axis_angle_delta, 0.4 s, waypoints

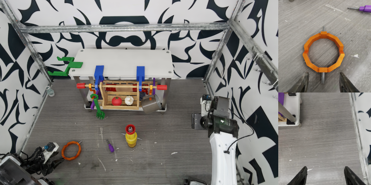R 268 -362 222, 57 -5 -82, -8 -100 1, 65. L 168 324 46, 56 -50 -66, -68 -74 -1, 52. Camera -110 -83 889, 63 0 -77, -1 -100 -1

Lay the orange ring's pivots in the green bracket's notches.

right rotation: -0.50 -0.49 0.71 0.1; gripper: 6.5
left position: 2.2 -0.1 -1.0; rotation: 0.33 -0.77 0.55 2.6; gripper: 5.1
